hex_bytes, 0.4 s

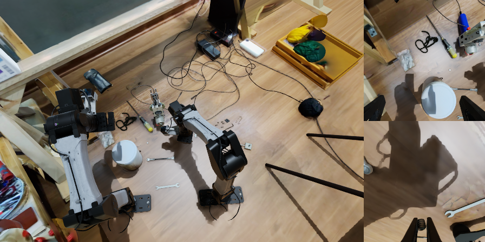R 9 884 360, 1 100 -1, 18 1 98, 13. L -317 648 336, -5 88 48, 100 1 9, 95. Camera 954, -1 89 46, 100 1 0

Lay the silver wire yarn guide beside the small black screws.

7FE7F97FE7FD806800E5E800800800800800800000
